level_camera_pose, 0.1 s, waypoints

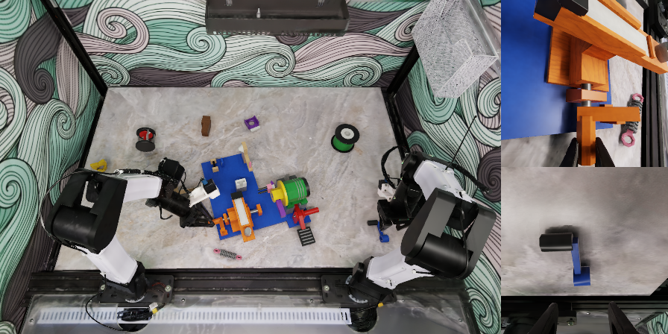R 412 826 253, 2 95 -31, 100 -1 5, 45. L -114 861 278, 75 62 -24, 23 -57 -79, 16. Camera 890, 1 88 48, 100 -1 0
R603706313502595469600499505045 L471715319575562476523443421016

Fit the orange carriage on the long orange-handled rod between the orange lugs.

R603706313502595468600499505045 L473714321576561478521445419000
